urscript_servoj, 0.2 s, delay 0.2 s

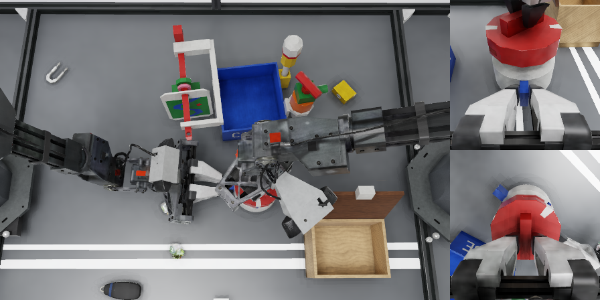R joints -1 16 8 0 69 -131, -4 -68 112, -1 -2 -100, -65 76 -1, 12. L joints 2 27 45 5 -54 -2, -2 -11 51, -4 -95 -32, -100 4 0, 10. Camera -158 -16 821, 29 1 -96, 0 -100 -1
servoj([-0.0218, 0.2774, 0.1410, 0.0056, 1.2098, -2.2814]) # right
rq_move(208) # right
servoj([0.0301, 0.4777, 0.7939, 0.0869, -0.9480, -0.0387]) # left
rq_move(216) # left

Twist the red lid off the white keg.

servoj([-0.0218, 0.2511, 0.1112, 0.0056, 1.2545, -2.2740]) # right
rq_move(255) # right
servoj([0.0301, 0.4777, 0.7939, 0.0878, -0.9479, -0.0387]) # left
rq_move(255) # left
